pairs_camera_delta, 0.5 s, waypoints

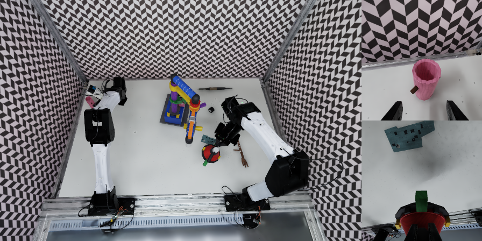R 172 103 862, -30 57 76, 83 55 -9, 14. L -469 -105 1059, -89 8 46, 15 -88 45, 52. Camera 943, 2 -49 -87

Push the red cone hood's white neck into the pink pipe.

R: position x=+0 y=+1 z=+0 rotation rx=+0.0 ry=-0.4 rz=+0.1 grip=-14 | L: position x=+2 y=+10 z=+26 rotation rx=-3.3 ry=+1.4 rz=-2.9 grip=+1
